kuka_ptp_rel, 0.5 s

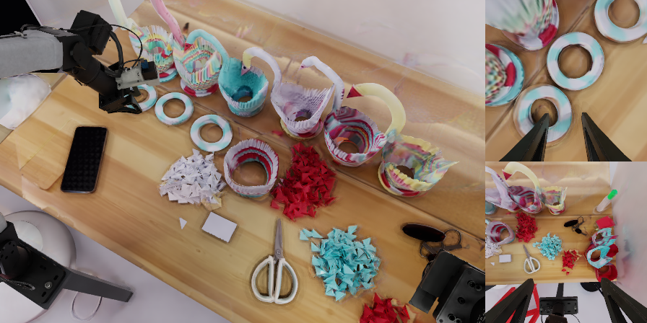R joints -14 78 99 -85 -6 -11, 275 -360 320, 46 -1 -89, -3 -100 0, 92. L joints 9 118 78 -37 22 58, 426 317 33, 27 -33 -90, -78 -62 -1, 47. Camera 112 -144 778, 36 20 -91, 48 -88 0

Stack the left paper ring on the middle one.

L: PTP_REL {A1 -0.05, A2 0.81, A3 -0.31, A4 1.41, A5 0.02, A6 -0.09}
L: GRIP(45.8)
